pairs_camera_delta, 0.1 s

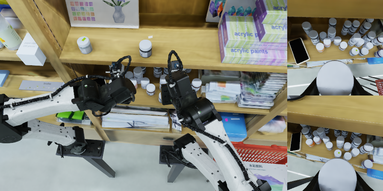R 102 -33 753, -11 -36 93, 99 -12 7, 47. L -78 -27 790, 24 -27 93, 97 7 -23, 47. Camera 946, -4 -50 -87

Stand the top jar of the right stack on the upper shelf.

R: position x=+1 y=-20 z=-43 rotation rx=-3.4 ry=+3.3 rz=+0.5 grip=-45 | L: position x=-40 y=-25 z=-43 rotation rx=-1.1 ry=-7.4 rz=+3.5 grip=-45
